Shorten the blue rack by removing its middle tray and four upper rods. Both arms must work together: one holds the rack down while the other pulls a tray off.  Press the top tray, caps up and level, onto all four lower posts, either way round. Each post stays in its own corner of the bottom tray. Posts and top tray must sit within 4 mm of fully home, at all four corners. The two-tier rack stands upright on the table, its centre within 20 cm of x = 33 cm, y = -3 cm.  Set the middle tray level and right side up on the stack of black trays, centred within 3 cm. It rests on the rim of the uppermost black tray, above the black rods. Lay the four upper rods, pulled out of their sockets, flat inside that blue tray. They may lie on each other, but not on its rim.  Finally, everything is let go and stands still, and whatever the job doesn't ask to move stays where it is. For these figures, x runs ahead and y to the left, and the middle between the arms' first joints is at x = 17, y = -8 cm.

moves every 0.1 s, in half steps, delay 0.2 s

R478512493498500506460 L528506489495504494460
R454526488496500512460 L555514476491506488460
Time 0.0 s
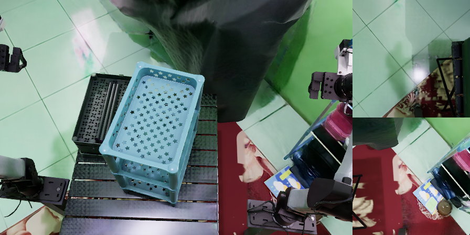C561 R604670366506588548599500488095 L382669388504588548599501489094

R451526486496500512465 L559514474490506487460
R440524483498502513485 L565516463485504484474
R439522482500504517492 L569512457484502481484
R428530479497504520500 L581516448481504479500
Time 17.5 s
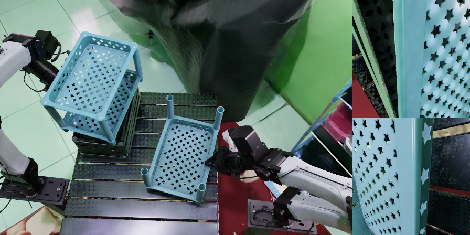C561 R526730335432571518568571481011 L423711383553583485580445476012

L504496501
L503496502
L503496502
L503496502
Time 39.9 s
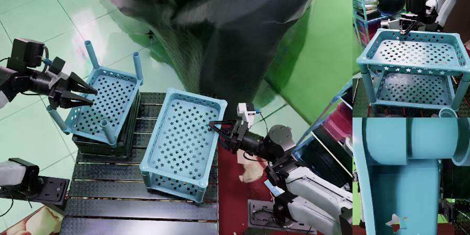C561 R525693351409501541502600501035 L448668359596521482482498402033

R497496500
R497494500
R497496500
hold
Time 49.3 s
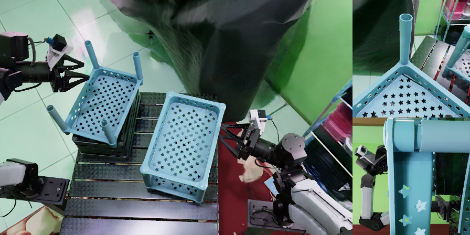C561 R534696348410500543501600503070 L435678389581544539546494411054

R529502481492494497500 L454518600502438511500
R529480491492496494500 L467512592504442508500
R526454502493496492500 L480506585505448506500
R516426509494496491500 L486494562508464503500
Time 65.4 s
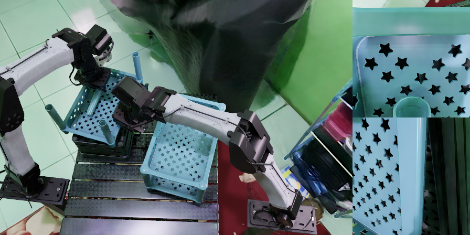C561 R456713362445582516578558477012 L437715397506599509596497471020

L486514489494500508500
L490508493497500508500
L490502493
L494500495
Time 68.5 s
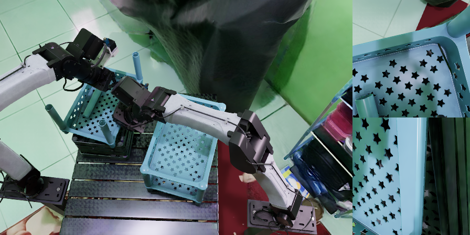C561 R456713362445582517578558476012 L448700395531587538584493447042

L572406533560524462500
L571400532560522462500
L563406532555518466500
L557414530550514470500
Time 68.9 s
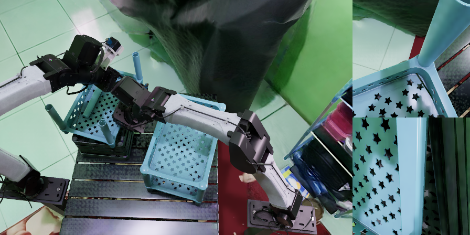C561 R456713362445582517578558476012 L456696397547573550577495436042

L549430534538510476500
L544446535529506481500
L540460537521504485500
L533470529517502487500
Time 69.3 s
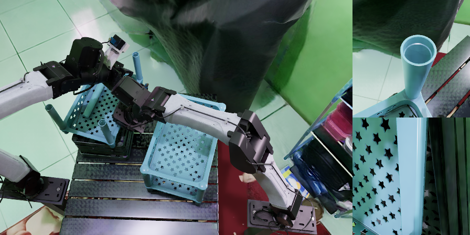C561 R455713362445582517578558476012 L463691400556560557572499431042

L530466527516502489500
L529456524517502487500
L528458526517502487500
L530460527516502489500
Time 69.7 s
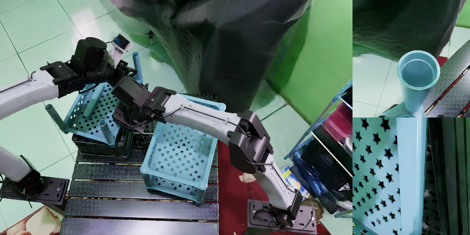C561 R455713362445582517578558476012 L466693402557559558572499430042

L530460527516502489500
L531458528517502487500
L527454525517502487500
L523452519517502487500
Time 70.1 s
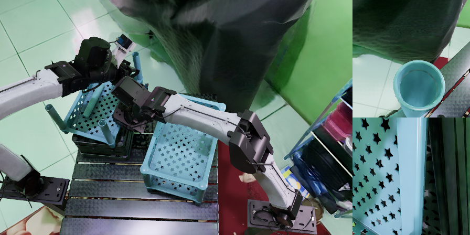C561 R455713362445582517578558476012 L467695404557559558571500430042

L520448517517502487500
L520448517514502488500
L518450516514502488500
L518452516514502488500
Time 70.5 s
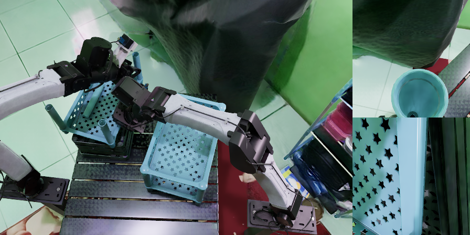C561 R455713362445582517578558476012 L468695405557558558571500430042

L515460513512502491500
L510474507509502494500
L506486505
hold
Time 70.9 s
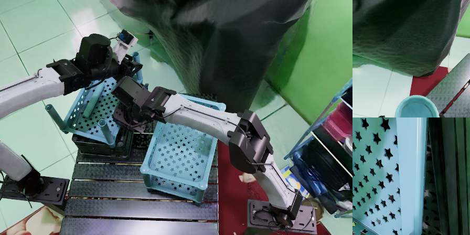C561 R455713362445582517578558476012 L470690407560553560571500430042

hold
L500504497
L500506497
L498506499
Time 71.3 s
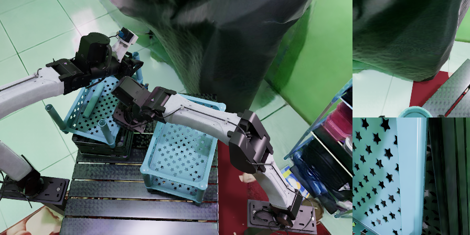C561 R455713362445582517578558476012 L471688407561551561571501429042

L498506499
L498504499
L498504499
L498504499
L498506499
L498504499
L498504499
L498504499
L498506499
L498504499
L498504499
L498504499
L498506499497498500460
L498510499494498501460
L498510499494498501479
L498508499496498502480
L498508499496498502480
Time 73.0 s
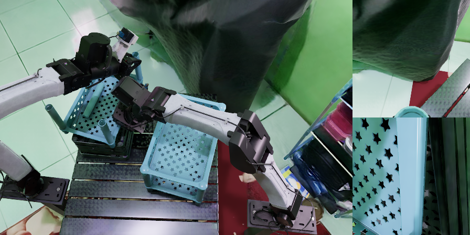C561 R455713362445582517578558476012 L471688407561551561571501429021

L498508499
L495508504490498497490
L492510511482498494490
L489510514476500489490
L491512516472502487490
L489512514472502487490
L488512516472500487490
L489494514477500491490
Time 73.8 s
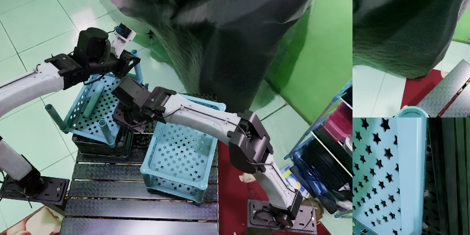C561 R455713362445582517578558476012 L470689409563553557570492430021

L490478513482500494490
L490460513488498496490
L489442512494498495490
L488442509498498493490
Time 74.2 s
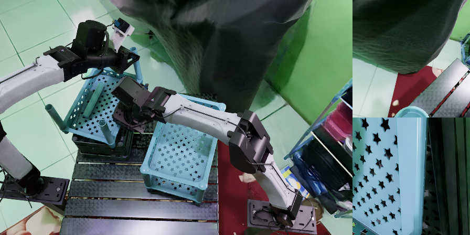C561 R455713362445582517578558476012 L469689411565557551570483430021

R503502502 L490446507502500491490
R505502504 L495448506506500489490
R505502506 L498450506508500489490
R504502505 L497452508510500490490
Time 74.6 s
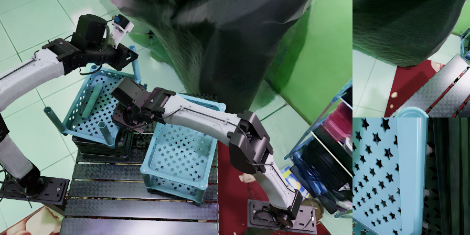C561 R455712361445582516579558478012 L468688412563561548571481432021

R504502505 L497456508509500492490
R502502504 L498458506509500492490
R502502504 L499462504508500493490
R502502504 L498474499506500495490
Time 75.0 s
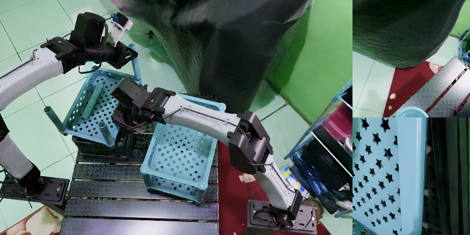C561 R455713361445582516579558478012 L468686412564560548570480432021

L501484498
R502502504 L500492500
R502502504
L502506501
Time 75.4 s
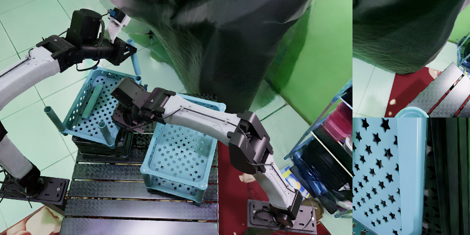C561 R455713361445582516579558478012 L468681413565557550570480431021

L500508500
R502500504 L500508500
R503502502 L500508500
L498508499
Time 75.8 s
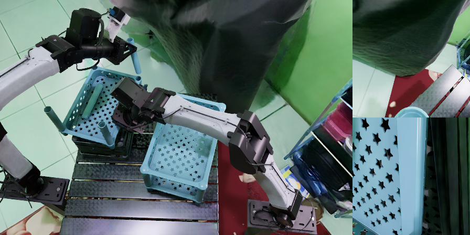C561 R455713361445582516579558478012 L468681413566556551570480431021

L500508500
L500508500
L500508500
L500508500
L500508500
L500508500
L500506500
L500506500
L500504500
L500504500
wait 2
L484498488491494508507
L468494476482488514500
L450498460473482523500
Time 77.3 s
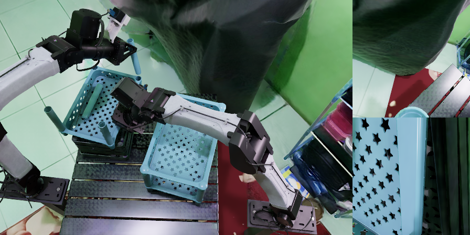C561 R455713361445582516579558478012 L468681413566556550570480431021

L437498451469478529500
L428512439465476534500
L422522430464474538500
L421530425462474541500
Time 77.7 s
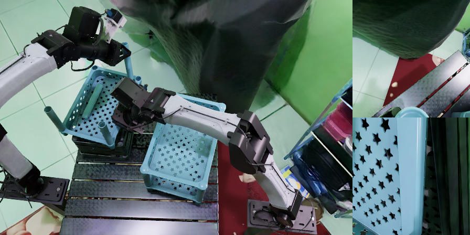C561 R455713361445582516579558478012 L462683409556569547577479440021

L420532426462474541500
L421532429462474541500
L419536431461474543500
L421540429460476545500
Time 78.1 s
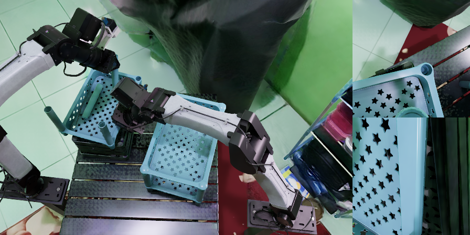C561 R455713361445582516579558478012 L453687400538584538586483452021

L422544430458476546500
L432544437465480541500
L440540446469482535500
L457544464481488526500
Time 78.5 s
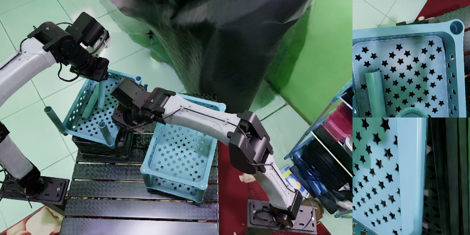C561 R455713361445582516579558478012 L444692391519595525593491464021

L469558477486494519500
L479568495487496518500
L492560511490498513500
L501552526493500510500
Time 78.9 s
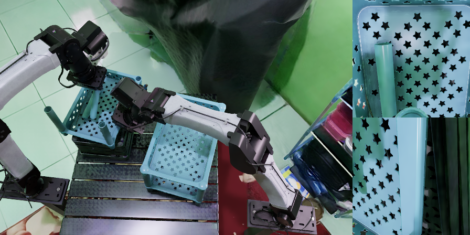C561 R455713361445582516579558478012 L439699386508598516595497470021

L500554527490500510500
L494544518490500510500
L492542511490502510500
L491536506491504508500
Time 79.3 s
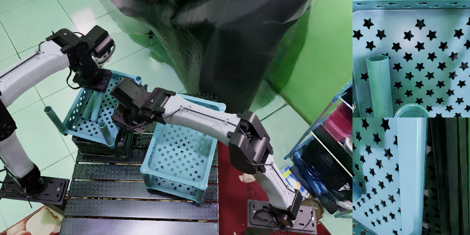C561 R455713361445582516579558478012 L440707390506599513596498471021

L492536504490504507500
L492534501490504507500
L491532498491504508500
L490530497491504508500
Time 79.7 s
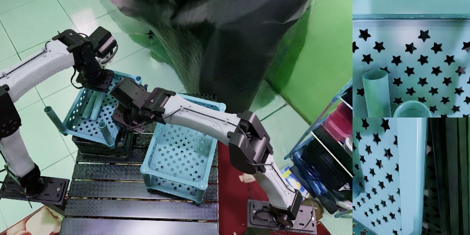C561 R455713361445582516579558478012 L441710392506599511596498472021

L490532497490504510500
L490536497488502509500
L491536496488502509500
L489532494490502507500
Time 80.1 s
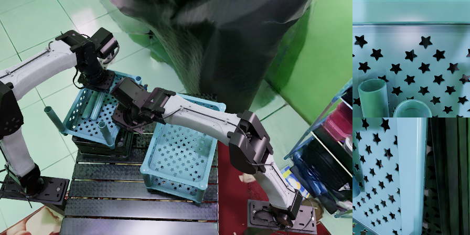C561 R455713361445582516579558478012 L441713393505599510596498471021

L489524492491504508500
L489520492491504508500
L487518490491504508500
L487518490491504508500
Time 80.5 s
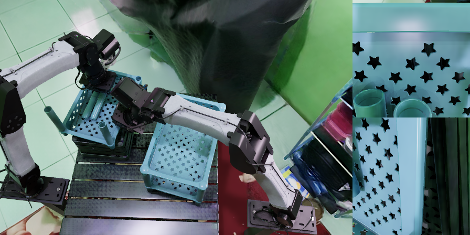C561 R455713361445582516579558478012 L441715393505599509596498472021

L487516490491504508500
L487516490491504508500
L489514492492502507500
L489508492494502505500
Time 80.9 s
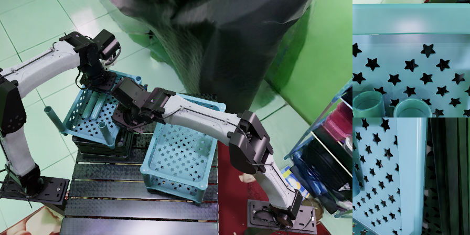C561 R455713361445582516579558478012 L441716393504600508596498471021

L492502491
L493498492
L496498495
hold
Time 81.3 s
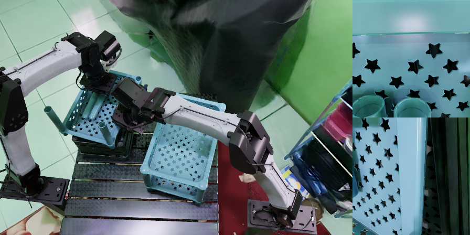C561 R455713361445582516579558478012 L440718393503600506595499470021

hold
hold
hold
hold
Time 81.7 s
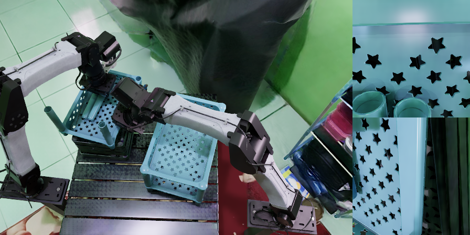C561 R455713361445582516579558478012 L440718392502600505595500470021

L502498501503498500522
L502498501503498500522
L502498501503500500514
hold
hold
